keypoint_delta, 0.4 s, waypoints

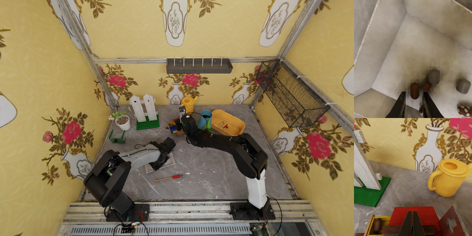R 14 648 547, -32 32 89, 94 0 33, 0. L -121 784 300, -19 97 17, 69 1 72, 21. Camera 802, -1 77 64, 100 1 0

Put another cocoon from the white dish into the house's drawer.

R502518496505522493505520494 L496500504498501497504501503
